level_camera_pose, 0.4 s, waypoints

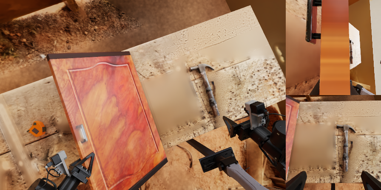R 398 590 -49, -21 80 57, 94 0 34, 92. L -177 644 -216, 46 56 69, 60 -77 22, 29. Camera 917, 6 100 4, 100 -6 0
R599647238479580557594500534092 L456661196546556569560423522029

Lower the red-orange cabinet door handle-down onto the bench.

R599647238480580556594500534092 L446668196551543575554417511000
